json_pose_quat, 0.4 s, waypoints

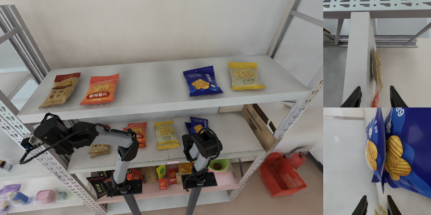R 294 -250 70, 85 -39 -36, -32 16 -93, 31. L 86 441 571, 82 57 -4, 2 4 100, 45. Camera -421 8 1068, 72 -4 -69, -9 -100 -3
{"right": {"position": [0.294, -0.250, 0.070], "rotation": [0.311, -0.442, 0.695, -0.475], "gripper": 0.031}, "left": {"position": [0.086, 0.441, 0.571], "rotation": [0.326, 0.327, 0.642, 0.612], "gripper": 0.045}}

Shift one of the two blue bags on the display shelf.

{"right": {"position": [0.290, -0.252, 0.065], "rotation": [0.300, -0.444, 0.695, -0.479], "gripper": 0.030}, "left": {"position": [0.086, 0.440, 0.571], "rotation": [0.325, 0.331, 0.641, 0.612]}}
